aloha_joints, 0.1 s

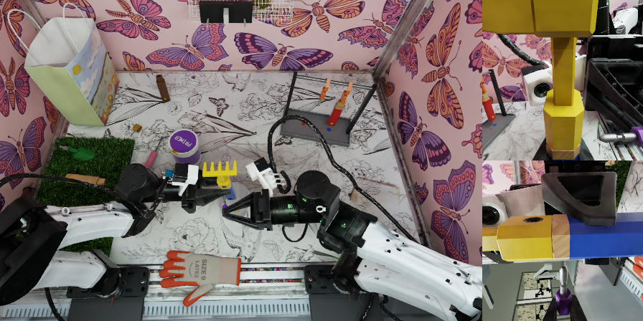R joints 53 49 28 9 -36 78, 105 -8 254, 2 99 -17, 8 -17 -98, 11. L joints -39 81 20 71 53 -2, 169 0 240, -2 -99 12, -100 1 -9, 20. Camera -93 -21 849, 47 -2 -88, -2 -100 2
[-0.675, 1.414, 0.347, 1.233, 0.923, -0.039, 0.21, 0.920, 0.848, 0.486, 0.153, -0.633, 1.370, 0.12]

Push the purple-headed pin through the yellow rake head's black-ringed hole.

[-0.675, 1.414, 0.347, 1.233, 0.923, -0.039, 0.09, 0.920, 0.852, 0.499, 0.200, -0.616, 1.380, 0.00]
